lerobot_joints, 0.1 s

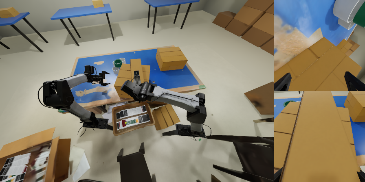R joints 74 121 119 -54 52 49, 269 43 252, 85 10 -51, 13 -99 1, 94. L joints 8 96 60 -19 39 -80, 411 349 124, 53 -57 -63, 75 -3 66, 94. Camera -84 3 717, 52 7 -85, 8 -100 -3
{"right_j1.pos": 73.8, "right_j2.pos": 121.1, "right_j3.pos": 119.1, "right_j4.pos": -54.5, "right_j5.pos": 52.2, "right_j6.pos": 48.9, "right_grip.pos": 99, "left_j1.pos": 7.8, "left_j2.pos": 95.7, "left_j3.pos": 60.1, "left_j4.pos": -18.7, "left_j5.pos": 39.5, "left_j6.pos": -80.4, "left_grip.pos": 99}

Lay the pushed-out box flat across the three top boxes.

{"right_j1.pos": 77.2, "right_j2.pos": 119.7, "right_j3.pos": 124.1, "right_j4.pos": -65.8, "right_j5.pos": 56.9, "right_j6.pos": 55.3, "right_grip.pos": 100, "left_j1.pos": 7.8, "left_j2.pos": 95.7, "left_j3.pos": 60.1, "left_j4.pos": -18.7, "left_j5.pos": 39.5, "left_j6.pos": -80.4, "left_grip.pos": 100}
